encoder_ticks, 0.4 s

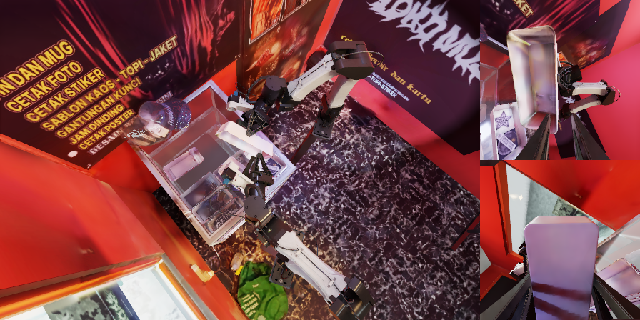R joints 28 92 38 63 -51 68, 291 -7 246, 19 98 8, 49 -2 -87, 78. L joints -26 56 32 18 48 -54, 223 64 276, 28 -96 -7, -48 -21 85, 31. Camera 196 300 1022, 9 -27 -96, -94 -33 0
2368,3097,2475,2760,1468,2816,78,1757,2687,2410,2258,2589,1433,31

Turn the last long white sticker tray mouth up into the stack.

2367,3080,2471,2768,1471,2821,64,1757,2685,2414,2258,2591,1431,32
